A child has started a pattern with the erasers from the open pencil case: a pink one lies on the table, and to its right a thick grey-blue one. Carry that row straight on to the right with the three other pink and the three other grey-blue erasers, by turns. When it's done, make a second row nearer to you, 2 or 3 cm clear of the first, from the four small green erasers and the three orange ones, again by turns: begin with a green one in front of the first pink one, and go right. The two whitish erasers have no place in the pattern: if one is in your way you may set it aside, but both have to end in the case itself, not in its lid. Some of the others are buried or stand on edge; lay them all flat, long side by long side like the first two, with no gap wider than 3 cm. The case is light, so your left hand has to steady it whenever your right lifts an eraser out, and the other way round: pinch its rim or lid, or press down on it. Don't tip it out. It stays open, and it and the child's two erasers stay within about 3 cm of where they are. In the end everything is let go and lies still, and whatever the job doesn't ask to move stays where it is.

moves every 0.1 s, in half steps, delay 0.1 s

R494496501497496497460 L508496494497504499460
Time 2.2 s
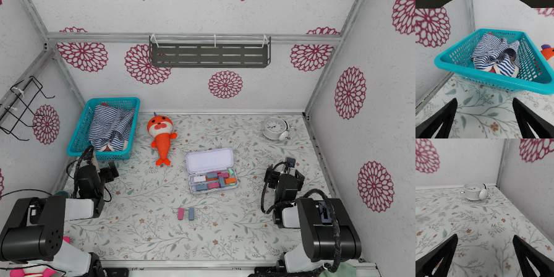C549 R576693376528530591596498472092 L390692382469534589594501533092

R488494498494492496460 L517494488497506497460
R473482498486480488471 L541482474491516493461
R456468499482470484492 L565468459487526490482
R435456500471456478495 L603464450476544484490
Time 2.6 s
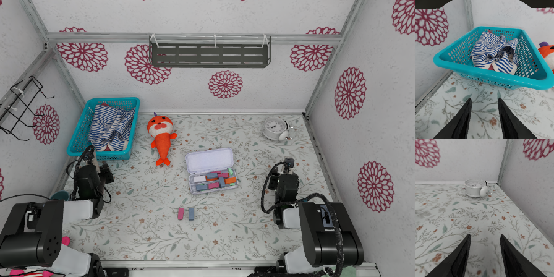C549 R574693374524535590597492477046 L394689380474537589596500528035

R416454501460444472500 L631476444465556480500
R405462497451436467500 L650502458451566477500
R400480486441430464500 L659512476446572475500
R400502475435428460500 L656526494443574472500
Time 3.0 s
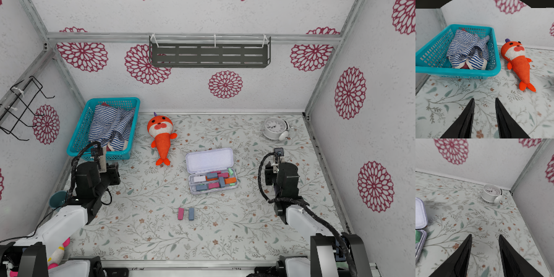C549 R562681376506546589597476506046 L414682376505550587600493499035

R400508469433428459500 L655536506443576472500
R402508464435428460500 L653544517443578474500
R404512463435428460500 L654538524447580473500
R408522459435430460500 L651528529451580473500
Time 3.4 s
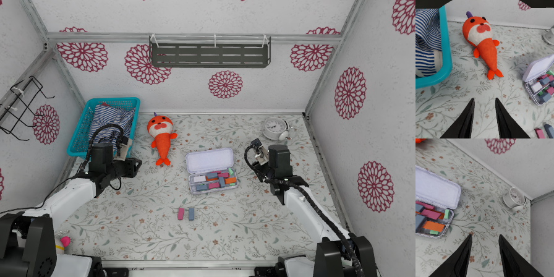C549 R547678376489569572582465546046 L436687382539568562592475469035

R412524457435430460500 L646522527455578471500
R413526454435430460500 L633518517458572472500
R418526455438430461500 L620516506460568473500
R421530451438430461500 L596512492465556478500
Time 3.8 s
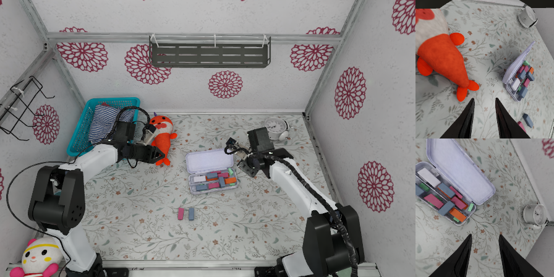C549 R532680376485588545553468579046 L456691393563571531573457447035

R425532447438432461500 L578508484467548479500
R436532447441438464500 L556506474471536484500
R447530447445444467500 L540502472477528486500
R465526448453454470500 L523502468483520490500
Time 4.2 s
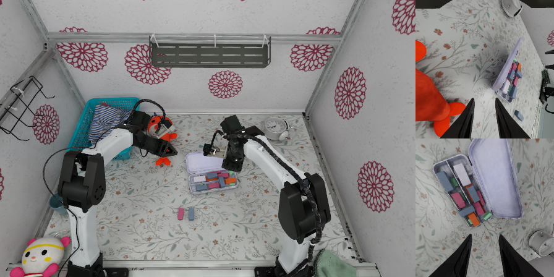C549 R517684375491598519520483597046 L466693395572569511560447440035

R477520451459462474500 L513498470486514493500
R491512454465472480500 L510498476491510493500
R499506461473480483500 L509496481491508493500
R507502466479488487500 L510498483492506492500
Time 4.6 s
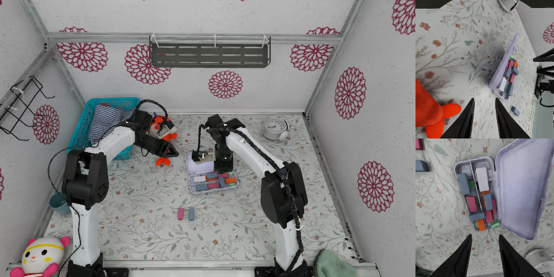C549 R512687373498600505503495600046 L466693394572569507558445440035

R509500470483492492500 L511498485493506494500
R511500474486496493500 L509498485493506494500
R508500477489496494500 L509498485493506494500
R507500480489498494500 L509498485493506494500
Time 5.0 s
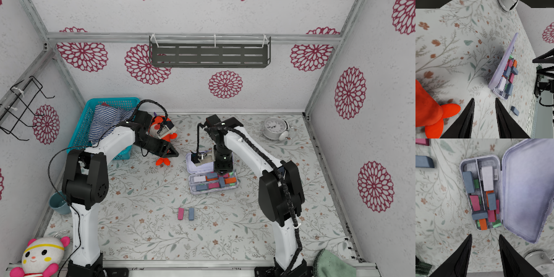C549 R512687372499600503501497600046 L466693394572569507558445440035

R507500480489498494500 L509498485493506494500
R507500480490498496500 L509498485493506494500
R505500481490498496500 L508500488493504494500
R506500482490498496500 L507500491496504495500
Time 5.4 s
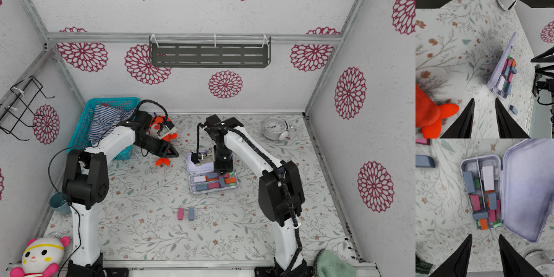C549 R512687372499600503501497600046 L467692392574568505556443440035

R505500481490498496500 L504500494
R506500482490498496500 L503500497
R506500482490498496500
R505500481490498496500
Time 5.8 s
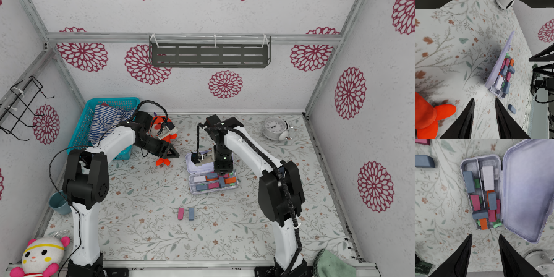C549 R512687372499600503501497600046 L468692392575567503555442440035

R505500481490498496500
R506500482490498496500
R506500482490498496500
R505500481490498496500
R505500481490498496500
R506500482490498496500
R506500482490498496500
R505500481490498496500
R505500481490498496500
R506500482490498496500
R505500481490498496500
R506500482490498496500
R500500478491494495479 L506502499
R492502475492490497479 L510502498502502504500
R477514471494480496489 L526506495505504507500
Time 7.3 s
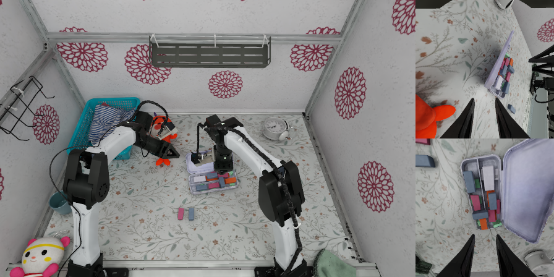C549 R512687371499600503499497600025 L468692391575566503554442439035

R465524463495472498500 L539510494506506508500
R470540465494474496500 L540518496507504510500
R480546469491478495500 L530524505507502510500
R491540478491484495500 L518526512507496510500
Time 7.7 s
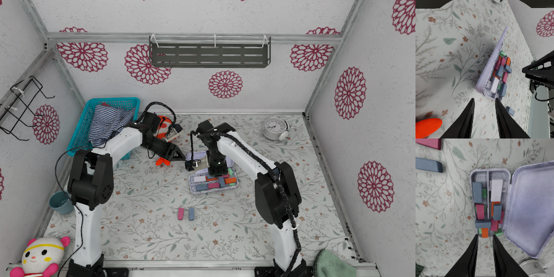C549 R505691368499600503487497599025 L476693388574567498550443435035

R497534482491490495500 L507522517506494508500
R503536481489494494500 L502518519505492507500
R507538480488496492500 L502518514505492507500
R511538480488496492500 L502520514502494506500
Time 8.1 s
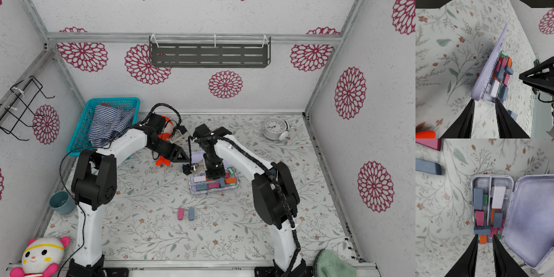C549 R504694368498600504484495599025 L478695389573568500551445434035

R510536478488498492500 L503524512502494506500
R510532478488498492500 L502524510501494506500
R510530478488498492500 L503522507501494506500
R510530478486498493500 L503520507501494506500
